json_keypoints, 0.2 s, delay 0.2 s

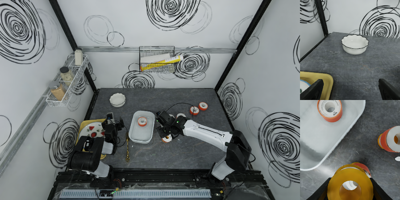R 260 -22 126, 38 21 -90, 50 -87 1, 57. L 356 317 104, 96 19 -22, 20 -98 3, 90. Camera -132 69 894, 64 -1 -77, 0 -100 1
{"right": {"points": [215.0, -47.0, 233.9, 240.9, 11.4, 125.2, 279.4, -55.7, 125.8]}, "left": {"points": [241.7, 294.5, 130.4, 367.5, 263.4, 105.3, 345.4, 371.1, 102.1]}}

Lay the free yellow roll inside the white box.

{"right": {"points": [229.0, 5.1, 238.7, 267.2, 46.0, 130.9, 284.4, 14.1, 131.0]}, "left": {"points": [241.7, 294.5, 130.5, 367.5, 263.4, 105.3, 345.4, 371.1, 102.1]}}
